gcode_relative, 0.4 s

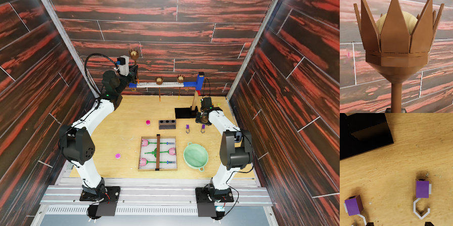R 426 -279 112, 44 -4 -90, -22 -97 -7, 43. L 556 135 435, 87 -45 20, -46 -89 -1, 7. Camera -112 -47 859, 63 -2 -78, 0 -100 2

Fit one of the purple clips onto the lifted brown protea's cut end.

T1 G91 G1 X-4.9 Y-19.1 Z-7.1 A-1.1 B4.2 C-2.7 S44.8
T2 G91 G1 X0.5 Y0.1 Z0.3 A0.0 B0.0 C0.0 S0.0
